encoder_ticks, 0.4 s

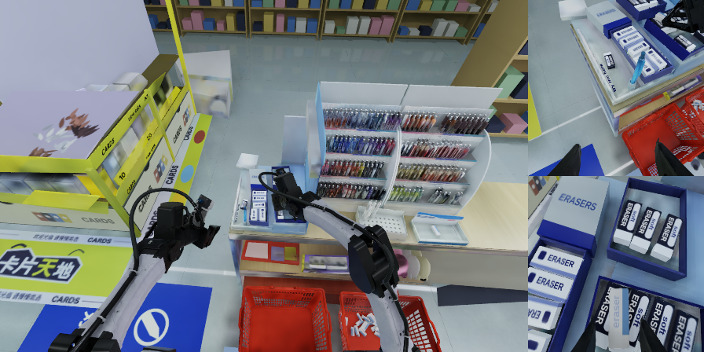R joints 31 130 109 -25 15 10, 539 -31 112, 70 13 -70, 24 -97 6, 33. L joints -6 76 54 -20 20 17, 372 215 187, 67 -41 -62, -53 -85 0, 57. Camera -62 42 892, 68 -1 -74, -1 -100 0
2405,3532,3283,1765,2218,2161,33,1979,2911,2665,1819,2276,2243,57

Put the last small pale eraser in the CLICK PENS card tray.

2404,3537,3292,1756,2219,2160,32,1979,2911,2665,1819,2276,2243,59
